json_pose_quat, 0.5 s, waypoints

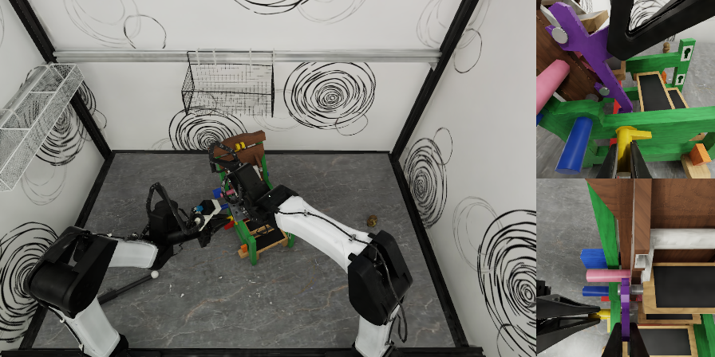R 377 12 193, 60 31 -73, 46 -89 0, 5. L 363 64 118, 47 -84 -26, -88 -46 -12, 13. Camera -125 -53 897, 64 -1 -77, -1 -100 1
{"right": {"position": [0.377, 0.012, 0.193], "rotation": [0.087, -0.905, -0.219, -0.354], "gripper": 0.005}, "left": {"position": [0.363, 0.064, 0.118], "rotation": [0.272, 0.658, -0.445, 0.543], "gripper": 0.013}}

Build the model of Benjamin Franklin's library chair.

{"right": {"position": [0.376, 0.013, 0.192], "rotation": [0.090, -0.906, -0.220, -0.351], "gripper": 0.000}, "left": {"position": [0.363, 0.066, 0.122], "rotation": [0.140, 0.583, -0.521, 0.607], "gripper": 0.000}}
